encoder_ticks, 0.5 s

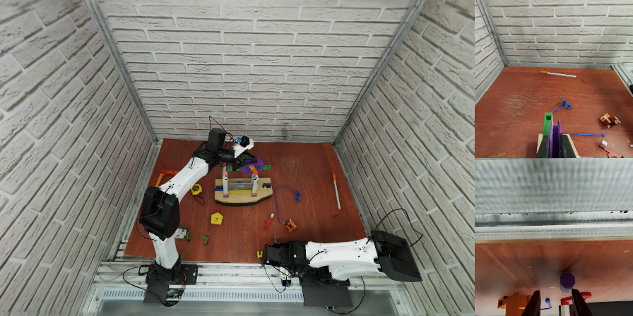R joints 82 71 30 -45 26 -100, 96 -141 31, 42 1 -91, -1 100 0, 29. L joints -23 106 90 -15 59 28, 384 -20 284, 5 -96 -26, -100 -5 -1, 10. Camera -107 56 915, 62 -1 -79, 1 -100 2
2982,2860,2388,1541,2339,912,29,1783,3250,3073,1874,2723,2369,10

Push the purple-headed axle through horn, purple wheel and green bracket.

2957,2882,2364,1627,2326,880,29,1783,3250,3073,1874,2723,2369,0
